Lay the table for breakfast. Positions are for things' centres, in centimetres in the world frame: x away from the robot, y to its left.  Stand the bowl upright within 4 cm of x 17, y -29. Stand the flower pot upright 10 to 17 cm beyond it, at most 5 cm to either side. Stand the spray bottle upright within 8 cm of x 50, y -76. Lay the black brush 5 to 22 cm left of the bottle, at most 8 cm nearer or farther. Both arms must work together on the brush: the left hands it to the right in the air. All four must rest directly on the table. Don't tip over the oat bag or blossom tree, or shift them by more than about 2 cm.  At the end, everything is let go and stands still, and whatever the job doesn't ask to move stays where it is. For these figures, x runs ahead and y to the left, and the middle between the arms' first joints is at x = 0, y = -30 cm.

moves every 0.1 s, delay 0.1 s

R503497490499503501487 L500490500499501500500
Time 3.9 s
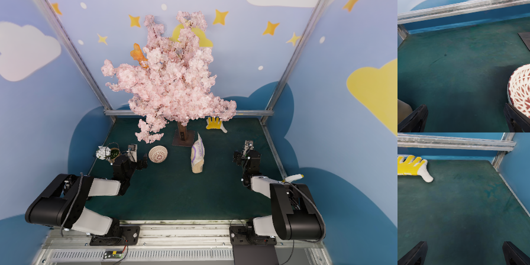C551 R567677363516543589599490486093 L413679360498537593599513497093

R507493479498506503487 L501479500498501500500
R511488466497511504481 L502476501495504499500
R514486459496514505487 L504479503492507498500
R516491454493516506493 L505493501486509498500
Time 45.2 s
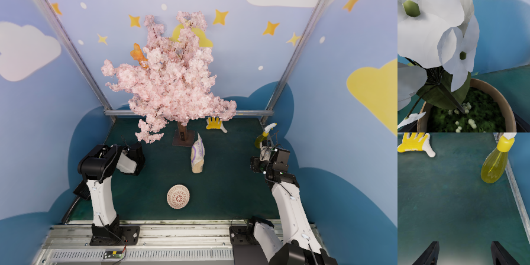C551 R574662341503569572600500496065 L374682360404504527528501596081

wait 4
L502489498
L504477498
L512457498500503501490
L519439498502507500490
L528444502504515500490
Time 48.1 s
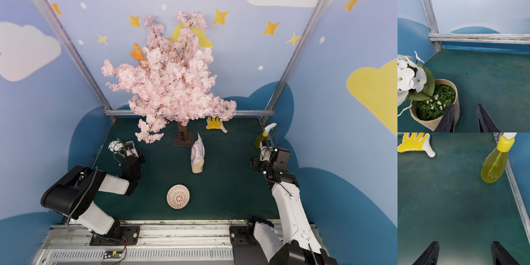C551 R574662341503569572600500496065 L409669363468516593595509531026

L505491504505502499486
L504491504505502499489
L504490504505502499492
L504489504505502498495
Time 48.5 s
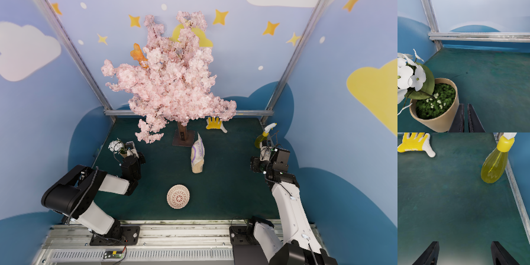C551 R574662341503569572600500496065 L409670363468516593595509531004

L504488504505502498500
L504488504505502498500
L505487505506502498500
L505486505507502498500
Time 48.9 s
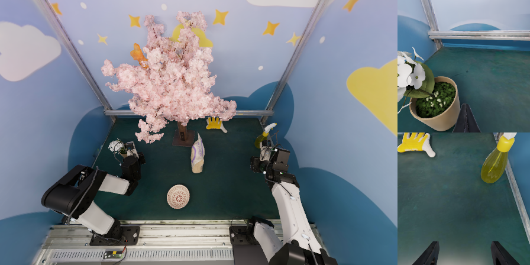C551 R574662341503569572600500496065 L409671363468518593595510531000

L504486505507502498500
L504486505507502498500
L503488504506501498500
L502492502504501499500
L501494501503500499500
L501494501503500499500
L501493502503500499500
L501491502504501499500
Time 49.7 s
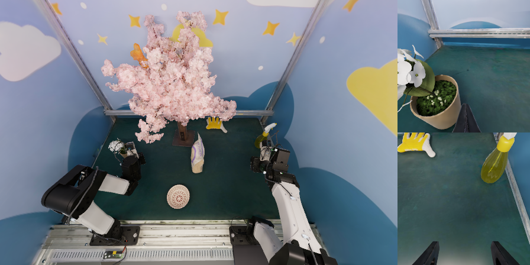C551 R574662341503569572600500496065 L409672363467519593594511531000

L502490503505501498500
L502489503506501498500
L502488503506501498500
L502488503506501498500
L502489503506501498500
L502488503506501498500
L502489503506501498500
L502488503506501498500
L502488503506501498500
L502488503506501498500
L502488503506501498500
L502488503506501498500
L502489503506501498500
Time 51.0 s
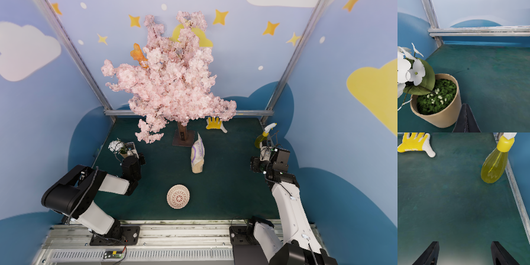C551 R574662341503569572600500496065 L409672363467519592594511531000

L502490503505501499500
L502493502503501499500
L502495501
L502496501
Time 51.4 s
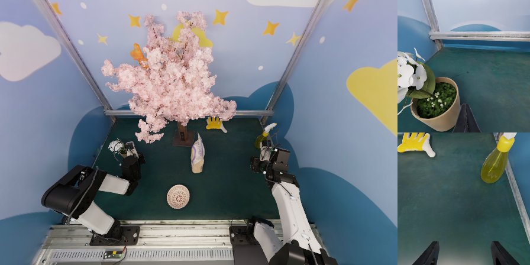C551 R574662341503569572600500496065 L409670363467517593594509532000

L502496501
L502496501
L502496501
L502496501
L502496501
L502496501
L501498498503497500500
L500499495504493500500
L499504489505486500500
L497511483505480500500
L494514479505475500540
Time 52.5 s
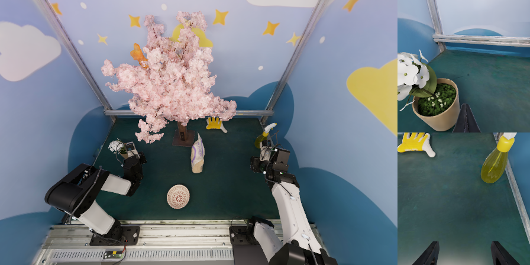C551 R574662341503569572600500496065 L410670362462513592593507537000

L490511476507471500540
L487508478509470500540
L486507482509471500540
L487505486507477501540
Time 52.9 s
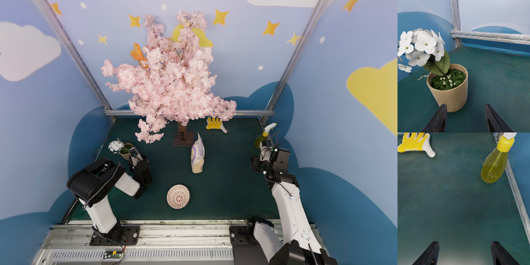C551 R574662341503569572600500496065 L410674356443509582582506557057

L488504492505484501525
L489505497503490501510
L490506501501493501500
L491507503500495501500
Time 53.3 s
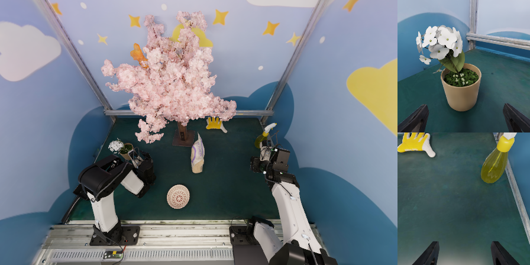C551 R574662341503569572600500496065 L408675355432505573573502568092

L490507504499496501500
L491509504499497502500
L493508504498498502500
L497507503498499502500
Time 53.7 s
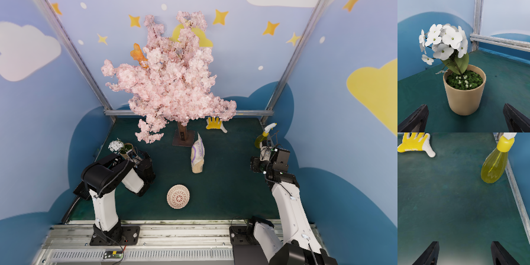C551 R574662341503569572600500496065 L405676355430504571571500570092

L499505503497499502500
L500505503497500502500
L499506502496500502500
L499507501496500502500
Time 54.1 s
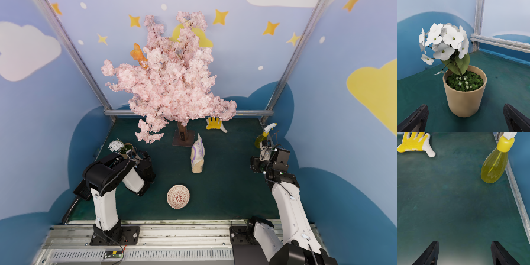C551 R574662341503569572600500496065 L405676356429503571571498571092

L499507501496500502500
L499507501496500502500
L499507501496500502500
L499507501496500502500
L499506501496500502500
L499506501496500502500
L500504501497500502500
L500503500
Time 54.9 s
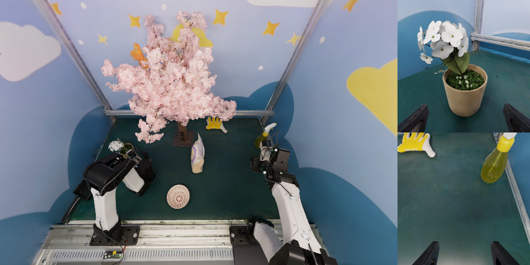C551 R574662341503569572600500496065 L405677356429504571571500571092

L500503500
L500502500
L500502500
L500502500
L500502500
L500502500
hold
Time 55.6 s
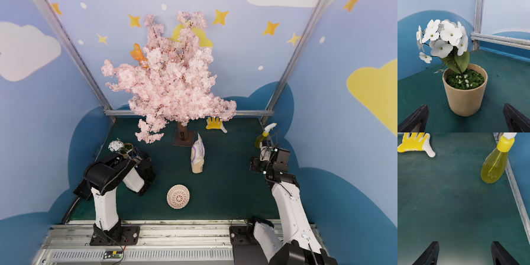C551 R574662341503569572600500496065 L405677356429504571571501571092

hold
hold
hold
L493504506500498500500
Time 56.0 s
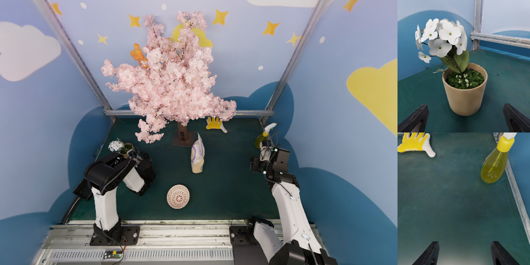C551 R574662341503569572600500496065 L405677356429504571571502571092

L487508513500496500500
L482509518500495500500
L481507520501495500500
L484503518502496499500
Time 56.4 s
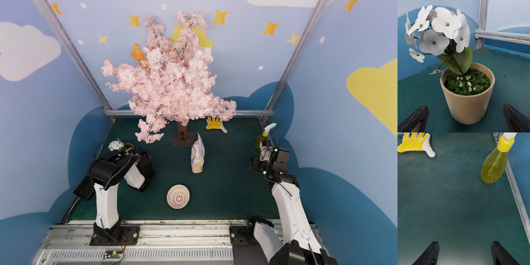C551 R574662341503569572600500496065 L400680360425505566567504574092

L486502516502497499500
L492500510
L492501509500499500500
L493501508500498500500
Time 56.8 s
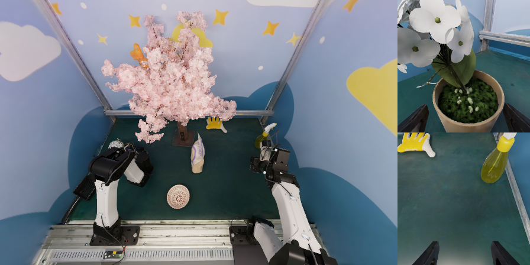C551 R574662341503569572600500496065 L395681365423504563563502577092

L492501508
L494502506
L494503504499499500500
L494503505
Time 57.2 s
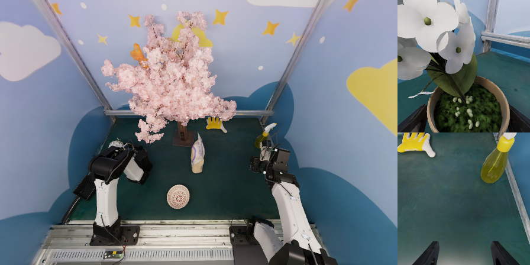C551 R574662341503569572600500496065 L393681367421504561561502579092

L494501506499498500500
L493501506
L496502504
L498503502
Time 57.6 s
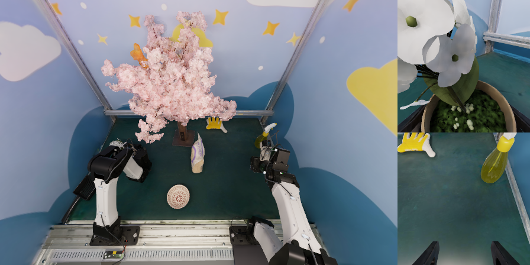C551 R574662341503569572600500496065 L391681369420504559559502580092

L500503500
L500501500500500500493
L500501501500500500493
L500501501500500500486
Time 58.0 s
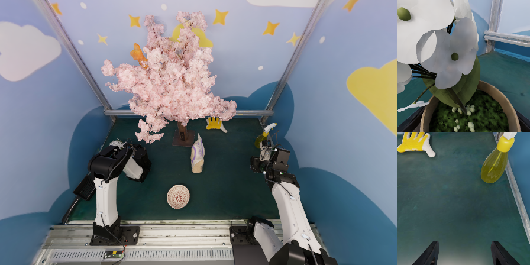C551 R574662341503569572600500496065 L390681369419504559559502581087

L500500501500501500486
L500500500500500500486
L499501499500500500486
L499501499500500500493
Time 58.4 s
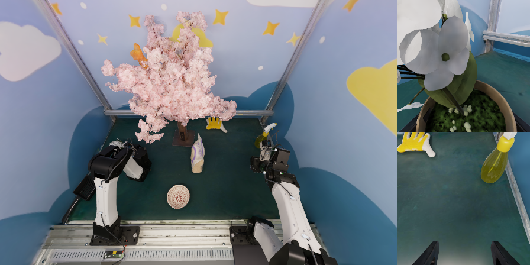C551 R574662341503569572600500496065 L391681370420504560560503580079

L500500499500500500493
L499500499500500500493
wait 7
L502489498
L504478497
L511457495500503500490
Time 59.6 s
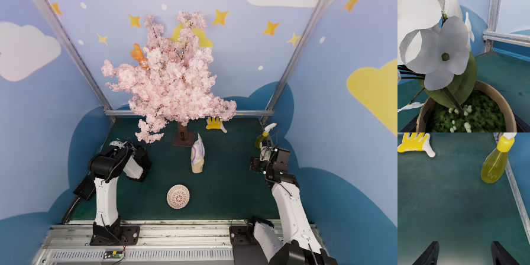C551 R574662341503569572600500496065 L391681370420504560560504580079

L518437495502506499490
L526442498504514498490
L532460500503521499490
L534486500499526500490
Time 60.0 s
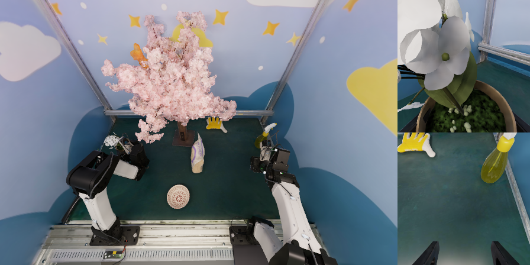C551 R574662341503569572600500496065 L394665368424503565565501576079

L535495502497528501490
L538486505502529499490
L540477508506530498490
L541474508508530497490
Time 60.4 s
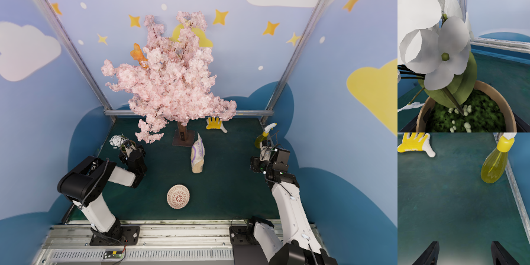C551 R574662341503569572600500496065 L402668366443510581582508557079

L542474507508531497490
L543474505508531497490
L543472504509531496490
L543472503509531496490
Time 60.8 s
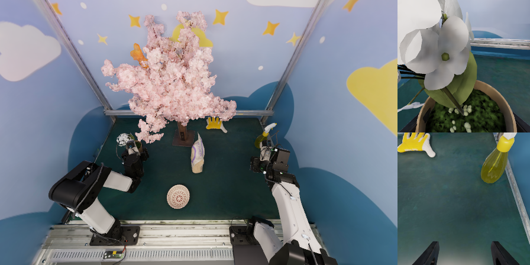C551 R574662341503569572600500496065 L411668366467512594594508532079

L543472502509531496490
L542472500509531496490
L541471498509531496490
L541472495509531496490
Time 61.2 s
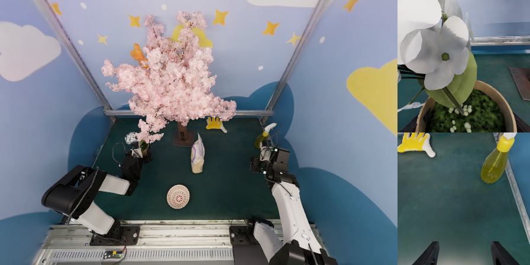C551 R574662341503569572600500496065 L422668365496514599600505504079

L542473494509531497490
L542475491509532497490
L542476489509532497490
L542476486509532497490
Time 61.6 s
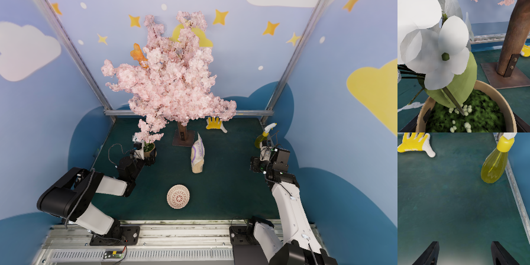C551 R574662341503569572600500496065 L431668363523515596597502476079

L542475485509532497490
L542476483510532497490
L541478481509532497490
L541480480509532497490
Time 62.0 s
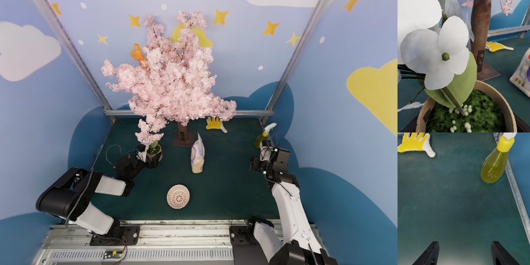C551 R574662341503569572600500496065 L441668358550514586587499450079

L540483479508532497490
L539485478508532497490
L539483478509532497490
L538483477510532497490
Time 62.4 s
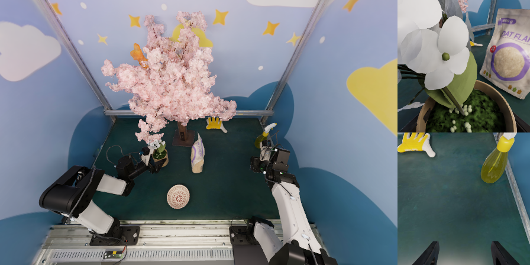C551 R574662341503569572600500496065 L451669352572513568569496428079

L538484476509532497490
L538487474509532497490
L538489472508532497490
L539492468506533497490
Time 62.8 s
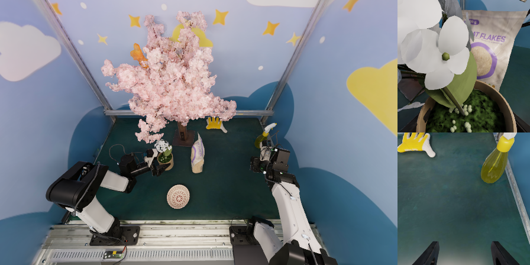C551 R574662341503569572600500496065 L459669346588510547547497412079

L537494467506533497490
L532500471505529497490
L527507474505525497490
L518513481504518498490
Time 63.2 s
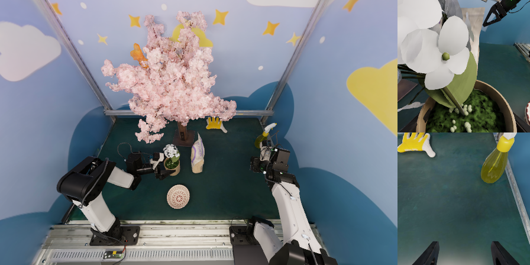C551 R574662341503569572600500496065 L468671338597509521522497402079

L512511488505512498490
L508503494508508497490
L508498498509506496490
L508496499510505496490
